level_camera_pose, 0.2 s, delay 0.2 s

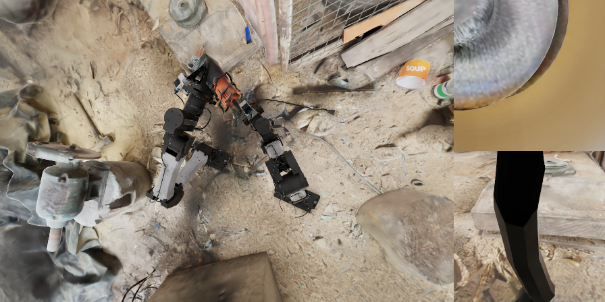R -145 998 191, -62 20 76, 77 0 64, 4. L -188 652 226, 46 -2 89, -31 -94 14, 54. Camera 1118, -21 98 -2, 98 21 0
R464749298438520576577500564004 L453663306546498589469406514054

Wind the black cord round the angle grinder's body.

R472741290442518580558440555000 L453656306546486588464407503014
